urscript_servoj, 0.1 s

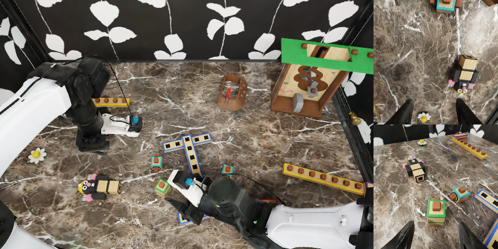R joints 60 90 24 42 -3 -1, 188 40 88, 41 81 -42, 89 -46 -2, 57. L joints -13 97 83 -75 -1 70, 300 232 143, 1 0 -100, -99 -10 -1, 56. Camera 1 5 712, 53 1 -85, 0 -100 -1
servoj([1.0534, 1.5724, 0.4117, 0.7268, -0.0443, -0.0165]) # right
rq_move(98) # right
servoj([-0.2353, 1.6996, 1.4494, -1.3057, -0.0116, 1.2289]) # left
rq_move(100) # left

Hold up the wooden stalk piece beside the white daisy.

servoj([1.0551, 1.5739, 0.4248, 0.7547, -0.0311, -0.0217]) # right
servoj([-0.2342, 1.6989, 1.4494, -1.3056, -0.0186, 1.2278]) # left
rq_move(98) # left
